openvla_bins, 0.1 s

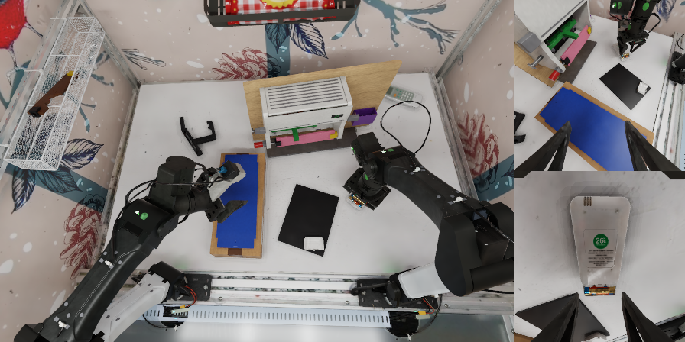R 306 77 830, 8 40 91, 71 62 -34, 55. L -52 50 696, 72 -11 68, 48 79 -38, 71. Camera 853, -8 -39 -92

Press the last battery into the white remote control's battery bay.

129 130 130 126 128 129 148 128 128 128 128 128 128 196
